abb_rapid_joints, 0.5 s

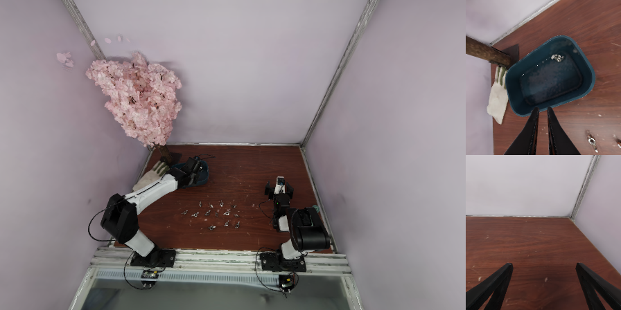R joints 3 89 11 68 10 -1, 363 -318 111, 97 -13 -22, -12 -99 7, 93. L joints -29 95 71 -37 -30 -5, 385 182 145, 59 22 -78, -18 -90 -39, 14. Camera -101 -86 930, 63 3 -77, 3 -100 -1
T_ROB_R: MoveAbsJ [2.7,89.5,10.6,67.7,10.3,-1.3], vmax, fine, tool0;
T_ROB_R: g_MoveTo 92.7;
T_ROB_L: MoveAbsJ [-29.2,95.1,71.1,-37.3,-29.9,-4.5], vmax, fine, tool0;
T_ROB_L: g_MoveTo 14.3;

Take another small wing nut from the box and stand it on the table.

T_ROB_R: g_MoveTo 92.6;
T_ROB_L: MoveAbsJ [-22.3,109.7,85.1,-34.2,-20.5,-18.9], vmax, fine, tool0;
T_ROB_L: g_MoveTo 14.0;
